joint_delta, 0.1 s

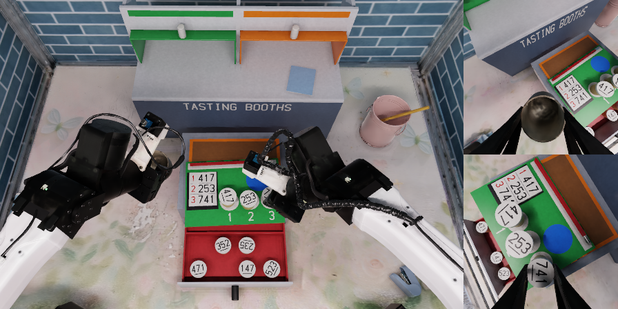R joints 34 83 68 -49 -14 -26, 263 -79 166, 23 44 -87, 89 -45 0, 36. L joints -25 70 67 -47 2 6, 300 154 231, 56 -31 -77, -53 -85 -4, 55. Camera 2 -4 867, 45 1 -89, 1 -100 -1

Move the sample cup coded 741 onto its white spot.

R500498498503499500497 L500500500500500500494
